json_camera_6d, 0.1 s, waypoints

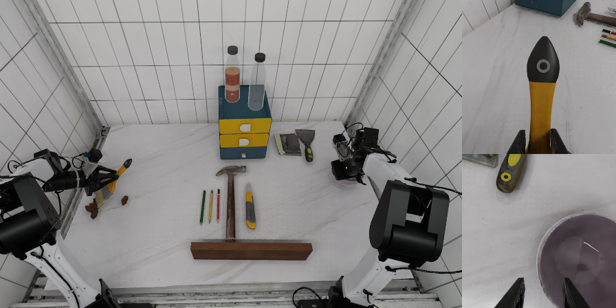R 388 59 884, 4 18 98, 97 -22 0, 36. L -401 73 845, 71 -5 71, 55 66 -51, 20. Camera 805, 0 -64 -77
{"right": {"position": [0.388, 0.059, 0.884], "rotation": [-0.221, -0.957, 0.187, 0.975, -0.224, 0.004], "gripper": 0.036}, "left": {"position": [-0.401, 0.073, 0.845], "rotation": [0.440, -0.751, -0.493, 0.554, 0.659, -0.509], "gripper": 0.020}}

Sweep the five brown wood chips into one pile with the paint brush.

{"right": {"position": [0.388, 0.060, 0.885], "rotation": [-0.218, -0.958, 0.185, 0.975, -0.221, 0.006], "gripper": 0.036}, "left": {"position": [-0.391, 0.061, 0.821], "rotation": [0.417, -0.772, -0.480, 0.554, 0.634, -0.539], "gripper": 0.000}}
